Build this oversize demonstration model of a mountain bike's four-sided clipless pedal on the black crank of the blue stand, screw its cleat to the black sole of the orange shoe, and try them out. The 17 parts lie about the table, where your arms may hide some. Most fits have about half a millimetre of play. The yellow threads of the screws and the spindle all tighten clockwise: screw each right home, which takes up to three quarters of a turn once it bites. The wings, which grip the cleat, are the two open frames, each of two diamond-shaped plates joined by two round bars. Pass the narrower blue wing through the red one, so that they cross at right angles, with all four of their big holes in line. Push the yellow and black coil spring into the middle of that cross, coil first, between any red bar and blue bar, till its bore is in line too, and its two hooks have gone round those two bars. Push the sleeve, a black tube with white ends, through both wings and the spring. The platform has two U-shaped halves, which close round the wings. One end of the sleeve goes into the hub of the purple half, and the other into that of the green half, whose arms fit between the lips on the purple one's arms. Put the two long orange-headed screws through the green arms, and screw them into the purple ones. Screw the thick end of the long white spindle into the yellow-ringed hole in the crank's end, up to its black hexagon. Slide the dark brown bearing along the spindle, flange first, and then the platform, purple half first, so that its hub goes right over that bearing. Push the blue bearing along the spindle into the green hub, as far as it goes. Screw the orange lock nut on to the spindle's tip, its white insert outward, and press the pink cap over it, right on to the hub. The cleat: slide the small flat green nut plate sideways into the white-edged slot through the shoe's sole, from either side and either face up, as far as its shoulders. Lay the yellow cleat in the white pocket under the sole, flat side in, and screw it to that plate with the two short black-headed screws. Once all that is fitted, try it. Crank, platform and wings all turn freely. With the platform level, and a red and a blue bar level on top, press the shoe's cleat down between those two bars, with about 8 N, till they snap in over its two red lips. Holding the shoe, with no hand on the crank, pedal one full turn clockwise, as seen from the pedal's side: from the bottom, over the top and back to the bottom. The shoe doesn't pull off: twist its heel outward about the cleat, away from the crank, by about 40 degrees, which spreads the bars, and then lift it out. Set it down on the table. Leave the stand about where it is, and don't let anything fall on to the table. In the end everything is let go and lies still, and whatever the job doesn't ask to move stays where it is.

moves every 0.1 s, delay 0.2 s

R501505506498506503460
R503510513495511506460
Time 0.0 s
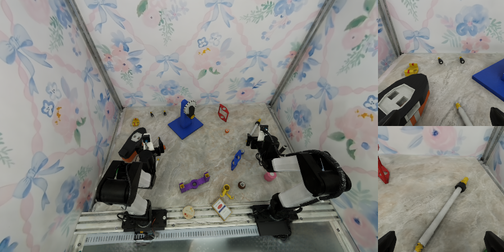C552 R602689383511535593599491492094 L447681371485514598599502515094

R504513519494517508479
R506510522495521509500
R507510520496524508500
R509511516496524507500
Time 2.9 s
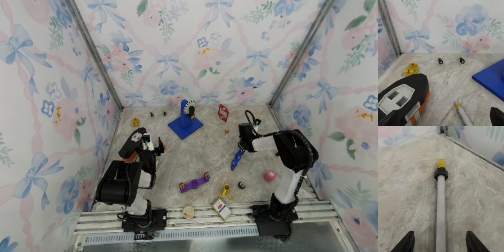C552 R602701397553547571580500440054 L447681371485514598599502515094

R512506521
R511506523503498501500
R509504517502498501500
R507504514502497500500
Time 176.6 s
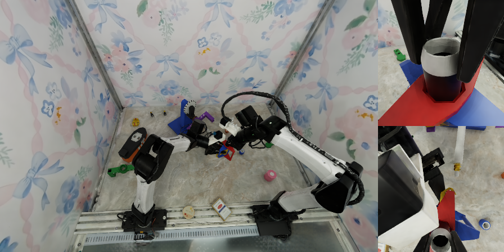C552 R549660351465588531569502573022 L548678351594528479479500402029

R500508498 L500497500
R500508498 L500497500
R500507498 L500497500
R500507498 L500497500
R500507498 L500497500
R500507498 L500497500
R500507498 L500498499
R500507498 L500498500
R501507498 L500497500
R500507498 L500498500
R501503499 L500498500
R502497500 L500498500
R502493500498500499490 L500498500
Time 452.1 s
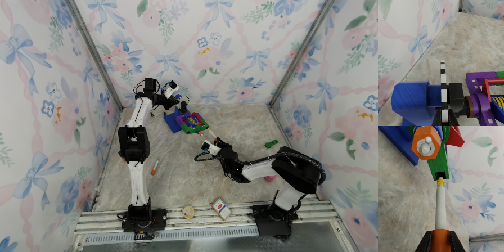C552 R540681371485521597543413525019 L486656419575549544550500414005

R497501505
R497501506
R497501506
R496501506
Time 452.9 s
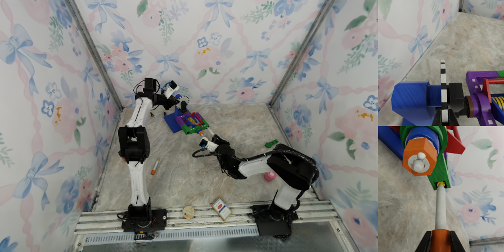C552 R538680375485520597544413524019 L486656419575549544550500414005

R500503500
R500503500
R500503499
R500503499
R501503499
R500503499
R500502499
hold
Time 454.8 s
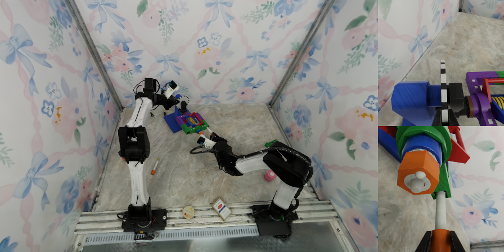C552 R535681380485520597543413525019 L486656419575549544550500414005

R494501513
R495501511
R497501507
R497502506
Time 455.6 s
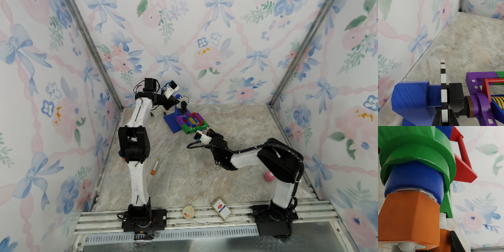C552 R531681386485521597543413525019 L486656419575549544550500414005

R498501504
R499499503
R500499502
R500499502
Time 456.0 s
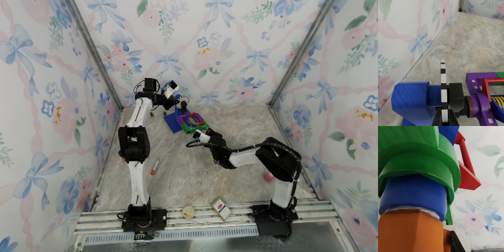C552 R530681388485521597542413526019 L486656419575549544550500414005

R500499502
R500499502
hold
hold
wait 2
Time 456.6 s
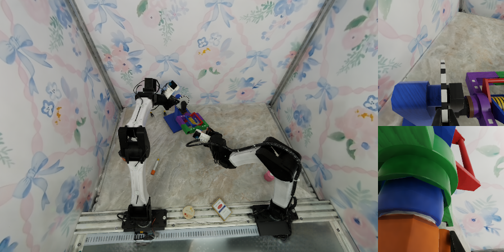C552 R530681388485521597542413526019 L486656419575549544550500414005

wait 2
R501499500500499500515 L500501500500500500520
R500500500500499500515 L500501500500500500520
R500499500500500500510 L500500502501500500512
L501492509507500500500
L501491509507500500500
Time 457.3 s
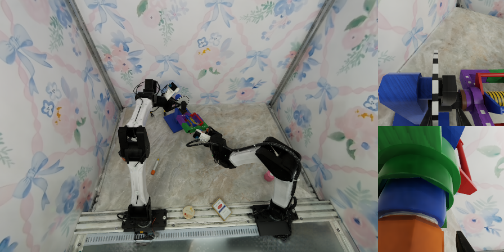C552 R530681388484521596542413526033 L486658417575552540550494414024

L501491509507500499500
R501498492 L494488506506500499500
R503498485 L488486502505500499500
R510497477 L481485494502499500500
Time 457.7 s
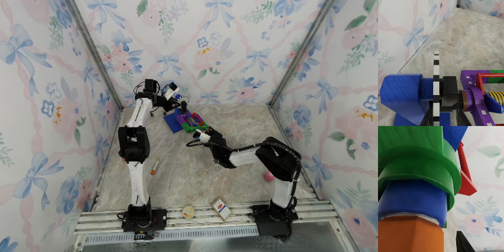C552 R530681388484521596542413526033 L486658417575552541550496414024

R516494469 L474483488501498501500
R527486479497502503500 L474489481497496503521
R538482492495504504500 L478500475492494504521
R541484500492505504500 L484511475488493505512
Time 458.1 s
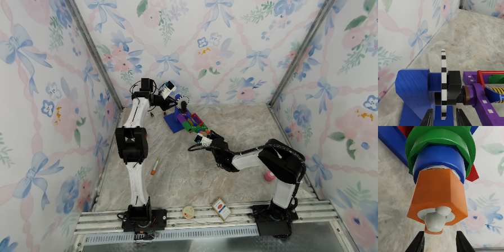C552 R533683382484524596539413529033 L481654416574551544552497415028

R546495505488505503500 L486520476486492506500
R545506504485504502500 L486524478485491507500
R544511504483503502500 L487525477484490508500
R529510499486501501500 L489518485489491506500
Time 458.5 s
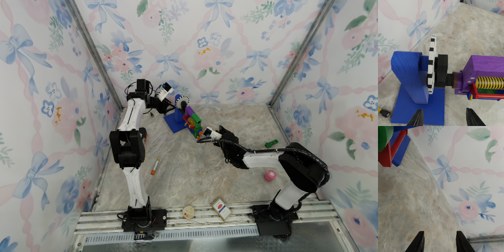C552 R545674385489526596546416528033 L477655408570557542556492418044

R527506497486501503500 L489517483489491507500
R529500496486501505500 L489519480488491507500
R536495496486503507500 L488522476486490508500
R529495496489503506500 L490518482489492506500
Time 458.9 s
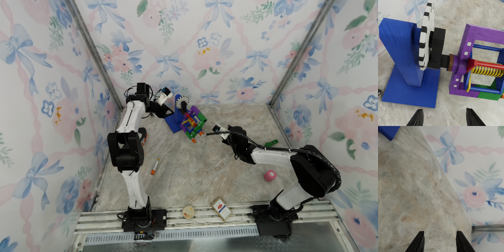C552 R557676387493539592548420537033 L475660402564565540563486423044

R527497491488503507500 L489518480489491507500
R529501486486503508500 L489520477489491508500
R536499483485504509500 L488523471487490509500
R541494480485506510500 L487524468486490509500
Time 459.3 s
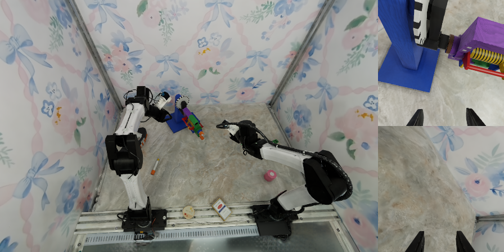C552 R568674388496548588554427542033 L472664396557573538569482430044

R537494475485505512500 L486525467485489510500
R531497472485504512500 L485525468485489510500
R529500467484505513500 L484526465485489511500
R527500464484506514500 L483526461485489512500
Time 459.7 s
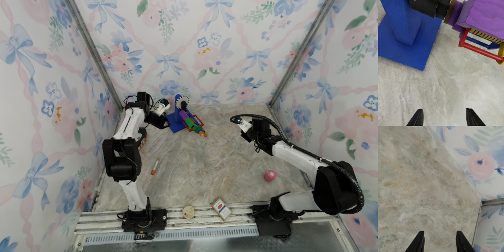C552 R583671385499557582563437545033 L469669387549581533576479439044

R523500464485505513500 L484524463486490511500
R520498462486506514500 L483523462486490512500
R516498459486506515500 L482524461486490513500
R514498459487506515500 L482525459486490513500
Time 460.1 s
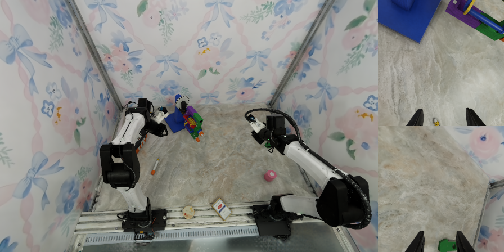C552 R594669378499566575573449546033 L466675376539588526583479448044

R511498457487506515500 L481524458486490513500
R508498456487506516500 L479523457487490513500
R506498456488506516500 L479522457487490514500
R503497455489507516500 L478522455487490514500
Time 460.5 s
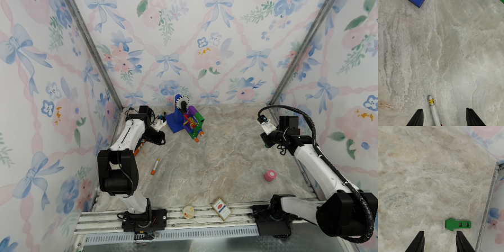C552 R601666368497573569582463543033 L462681364528594518589481458044

R500497454489507517500 L478521455487491515500
R497497456489506517500 L478520457487491514500
R495499465491504514500 L483515467489493512500
R492500469492503512500 L484513471490494511500
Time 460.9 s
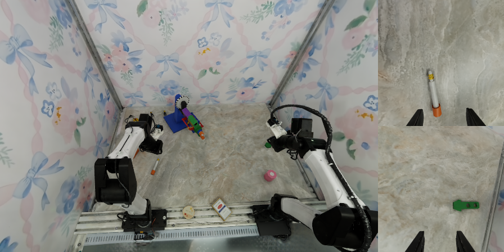C552 R606664358494577564590476538033 L458686352517598511593487467044

R490501472493503511500 L486512473491495510500
R491499474494504511500 L486512472491496509500
R492497477495503510500 L487510474492496509500
R493498479495503509500 L488509478493497508500
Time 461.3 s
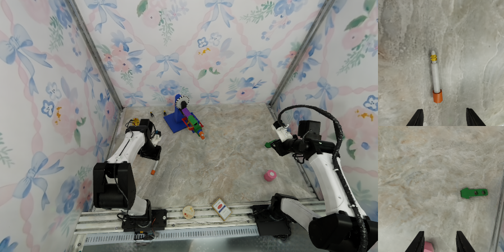C552 R607663351490580559593486534033 L455689344510599505596492472044

R493499481496502508500 L490508480493497507500
R492499483496502507500 L491508482493497507500
R492499484497501507500 L491507482493498506500
R492499484497501507500 L491507482493498506500
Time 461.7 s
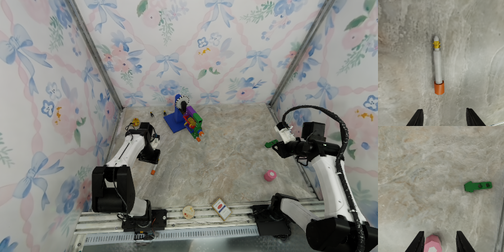C552 R607662347488581558595492531033 L453690340506600503597495475044

R493498485497502507500 L491507482493498506500
R493499487497501506500 L492506484494498506500
R493499489497500505500 L493505487494498505500
R493500491498500504500 L494504489495499504500
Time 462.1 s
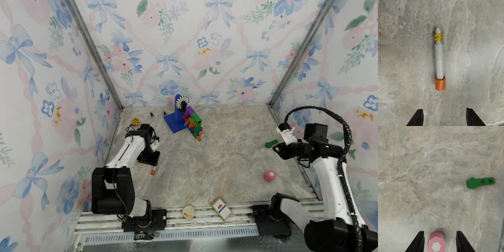C552 R607662345487581557595495529033 L452691338503600501597497476044

R493500492498500504500 L495504489495499504500
R493500492498500503500 L495504490495499504500
R493500492498500503500 L495504490495499504500
R494500493499499503500 L495504491495500503500
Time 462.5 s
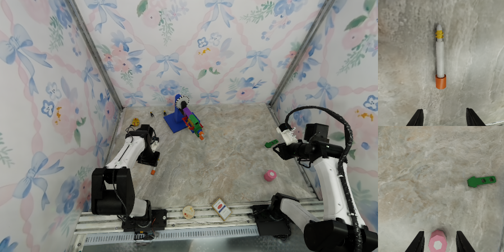C552 R606662344486581557596496529033 L452692337502600500597498477044

R496499496 L497503493496500502500
R497500498 L498503496
L499502498
L500502499
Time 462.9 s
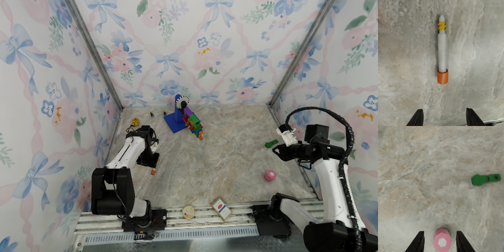C552 R605661342484581556596499529033 L451692335500600497597500477044

L500502500
hold
hold
hold
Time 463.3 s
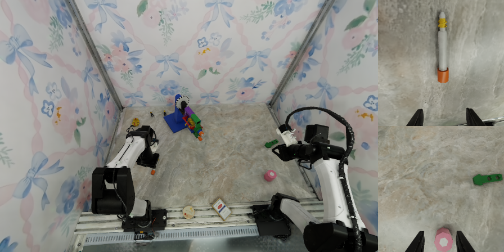C552 R605661342483582555596500530033 L450692335499600496597500477044

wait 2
L500514501
L500526501501501500500
L500525502
L501523507503501500500
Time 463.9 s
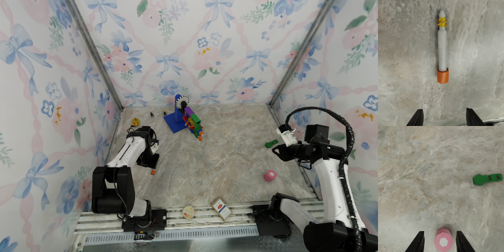C552 R605661342483582555596500529033 L450694334499600495597500477044

L500519512506501500500
L500521510505501500500
L500515509504501500500
L500512510504501500500
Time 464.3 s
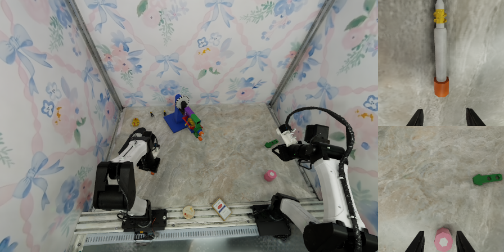C552 R605661342483582555596500529033 L451703333499600493597499477044

L500510510505501500500
L499511507504501501500
L499509506503501501500
L499508506
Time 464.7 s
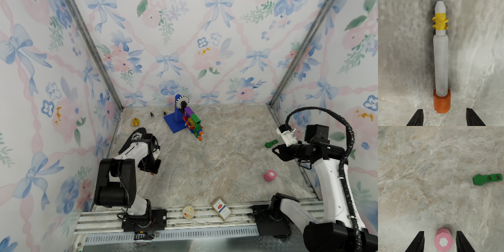C552 R605661342483582555596500529033 L451707333499600495597499477044

L499507506
L499508505
L499508505
L499506505
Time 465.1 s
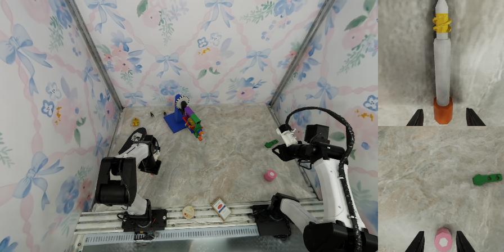C552 R605661342483581555596500529033 L451710333499600495597500477044

L500503505
L500501505
L500500504
L499500503
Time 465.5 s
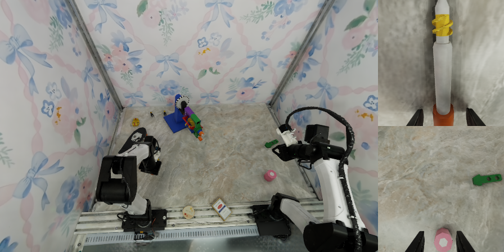C552 R605661342483581556596500529033 L451711334499600496597500477044

L499500503
L499500503
hold
hold
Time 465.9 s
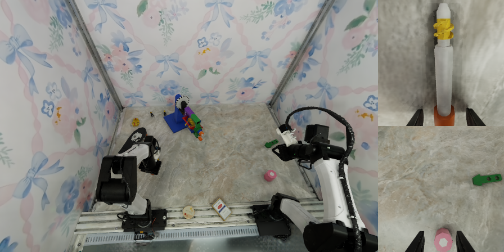C552 R605661342483581556596500529033 L451711334499600497597500477044

hold
hold
hold
L500500500500500500460
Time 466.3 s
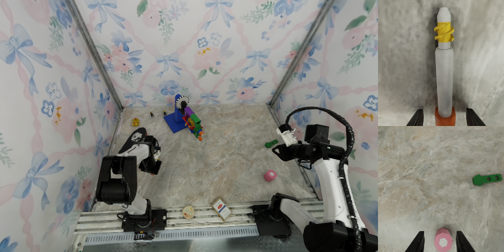C552 R605661342483581556596500529033 L450711335499600497597501476044

L500500500500500500460
L500500500500500500477
L500500500500500500483
L500500500500500500483
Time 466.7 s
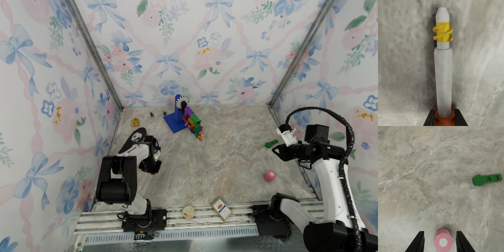C552 R605661342483581556596500529033 L450711335498600497597501476018

L500500499500500500483
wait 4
L505479501502498499490
L511458503504496498490
L521442505508490495490
L531435508513485493490
L536441500513481490490
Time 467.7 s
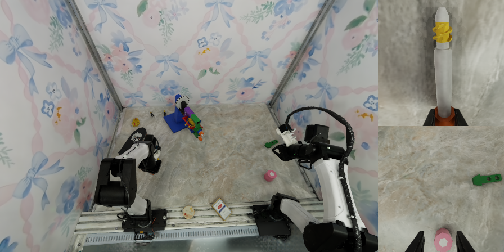C552 R605661342483581556596500529033 L452706335498600499597501477018

L538449493511479487490
L537452490509477484490
L537451491509477482490
L539452493509477480490
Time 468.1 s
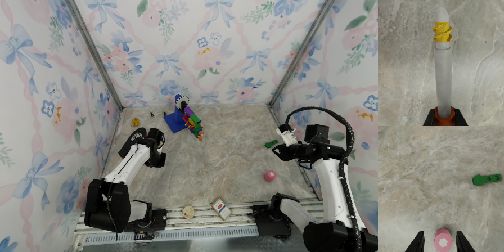C552 R605661342483581556596500529033 L462689336504599515599497489018

L541453496508478478490
L542460504506480478490
L542466513504482479490
L541471518504484481490
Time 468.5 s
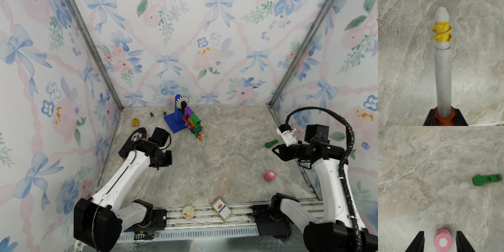C552 R605661342483581556596500529033 L474677334516595526598482505018

L544474523504486481490
L546475526504488481490
L548475528504488481490
L536477523504491485490
